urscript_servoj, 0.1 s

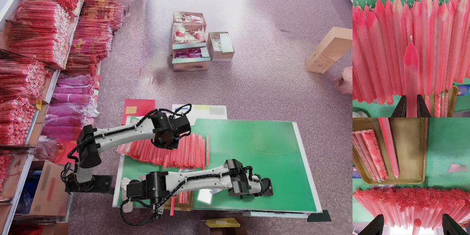R joints 97 124 117 -87 15 -77, -5 20 140, 27 -4 -96, 11 99 -1, 69. L joints -67 117 105 -74 0 -58, 158 8 133, 3 -7 -100, -16 -99 6, 13. Camera -126 -25 967, 46 0 -89, 2 -100 1
servoj([1.6889, 2.1664, 2.0496, -1.5234, 0.2601, -1.3361]) # right
rq_move(66) # right
servoj([-1.1766, 2.0338, 1.8411, -1.2998, -0.0038, -1.0209]) # left
rq_move(220) # left

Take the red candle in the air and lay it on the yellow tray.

servoj([-1.3122, 2.0302, 1.7606, -1.3078, -0.0001, -1.2076]) # left
rq_move(228) # left
